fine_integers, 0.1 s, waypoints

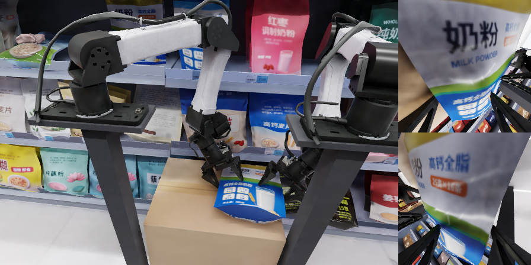R 146 -181 -266, -11 56 -82, -17 -82 -55, 87. L 167 -42 -262, -29 -57 -77, -9 -78 61, 86. Camera -362 3 282, 83 9 -56, 12 -99 1
14609,-18132,-26558,-25356,1718,2001,8674,16684,-4227,-26195,24659,-2356,-3327,8631

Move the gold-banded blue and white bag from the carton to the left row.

14908,-18060,-26559,-25308,1720,1873,8724,16373,-4537,-26233,24591,-2434,-3408,8656
